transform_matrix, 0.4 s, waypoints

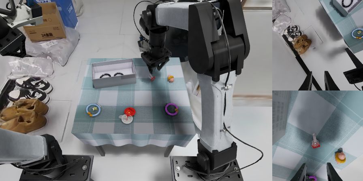R 376 -90 73, -1 -4 -100, 54 -84 3, 36. L 243 311 279, 32 11 -94, -53 -80 -27, 23. Camera -107 -19 571, 60 1 -80, 1 -100 0
right matrix: 0.843 0.538 -0.006 0.376 0.537 -0.842 -0.041 -0.090 -0.027 0.032 -0.999 0.073; gripper: 0.036
left matrix: 0.786 -0.531 0.317 0.243 -0.587 -0.803 0.109 0.311 0.197 -0.271 -0.942 0.279; gripper: 0.023

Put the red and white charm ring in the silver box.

right matrix: 0.837 0.547 -0.019 0.384 0.547 -0.837 -0.010 -0.082 -0.021 -0.002 -1.000 0.061
left matrix: 0.786 -0.531 0.317 0.243 -0.587 -0.802 0.109 0.311 0.197 -0.272 -0.942 0.279
